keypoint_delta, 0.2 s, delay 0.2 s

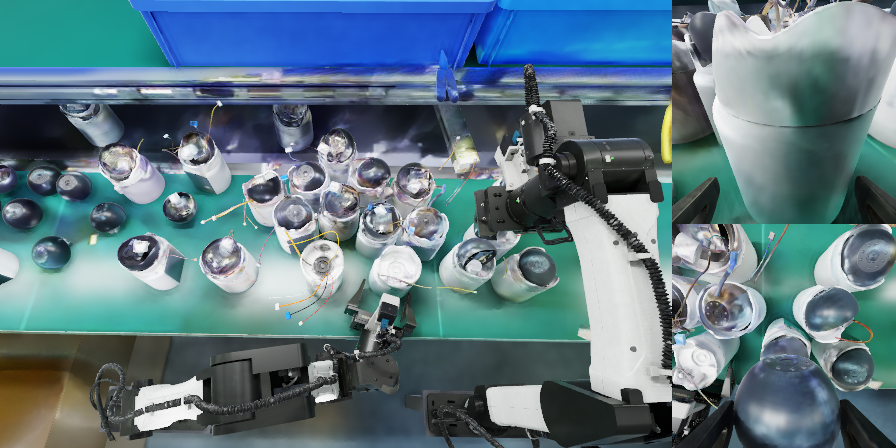R 269 570 250, 2 98 19, 100 -3 3, 72. L 103 793 184, 29 10 95, 95 6 -29, 93. Camera 825, 0 92 39, 100 0 0

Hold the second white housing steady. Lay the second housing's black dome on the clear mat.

R550493503512500511503497496 L489462455502495501492503500
